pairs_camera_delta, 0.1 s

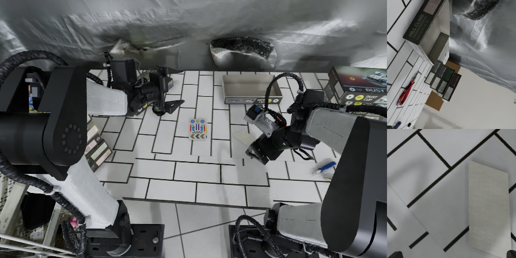R 197 49 612, -36 22 91, 72 -55 42, 78. L -43 -136 635, 80 -27 53, -1 -90 -43, 94. Camera 580, -2 -62 -79

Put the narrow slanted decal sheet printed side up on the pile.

R: position x=+14 y=-22 z=+18 rotation rx=+0.0 ry=-0.1 rz=-0.2 grip=-1 | L: rotation rx=+0.1 ry=-0.1 rz=+0.1 grip=-1
